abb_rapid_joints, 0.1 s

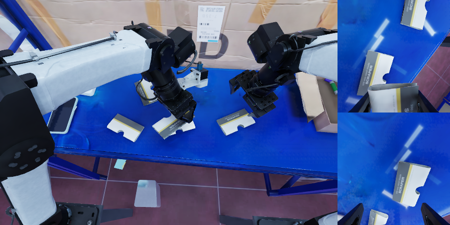R joints 17 105 78 -55 -4 73, 348 -191 84, 12 11 -99, -82 -55 -16, 84. L joints -39 120 100 -64 22 10, 293 -8 97, -16 -36 -92, -74 -58 35, 62. Camera 49 2 559, 47 6 -88, 6 -100 -3
T_ROB_R: MoveAbsJ [16.9,104.9,77.7,-54.8,-3.8,73.3], vmax, fine, tool0;
T_ROB_R: g_MoveTo 84.1;
T_ROB_L: MoveAbsJ [-38.7,120.2,99.8,-63.5,22.1,9.9], vmax, fine, tool0;
T_ROB_L: g_MoveTo 62.4;

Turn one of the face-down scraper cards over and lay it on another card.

T_ROB_R: MoveAbsJ [15.6,110.9,80.1,-61.6,0.2,78.6], vmax, fine, tool0;
T_ROB_R: g_MoveTo 84.8;
T_ROB_L: MoveAbsJ [-41.4,123.4,101.4,-61.7,12.3,25.8], vmax, fine, tool0;
T_ROB_L: g_MoveTo 51.4;
